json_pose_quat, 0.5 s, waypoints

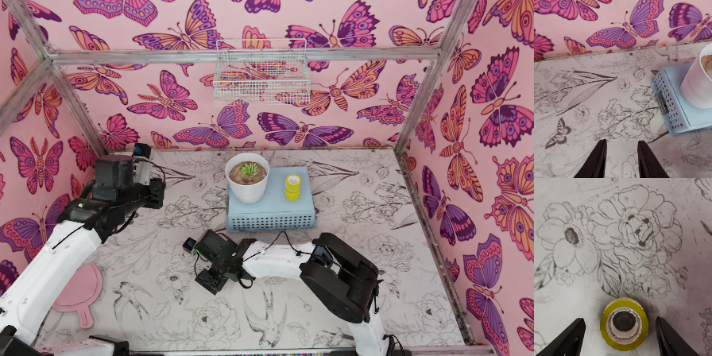R 236 107 36, 25 44 -86, 87 -50 -1, 68. L 379 228 258, 78 -14 -61, -18 -98 0, 30. Camera -125 -51 892, 63 -1 -77, -2 -100 0
{"right": {"position": [0.236, 0.107, 0.036], "rotation": [0.134, -0.835, -0.484, -0.226], "gripper": 0.068}, "left": {"position": [0.379, 0.228, 0.258], "rotation": [0.040, 0.893, -0.078, 0.442], "gripper": 0.030}}

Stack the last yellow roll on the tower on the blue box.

{"right": {"position": [0.236, 0.105, 0.017], "rotation": [0.133, -0.835, -0.484, -0.226], "gripper": 0.053}, "left": {"gripper": 0.031}}
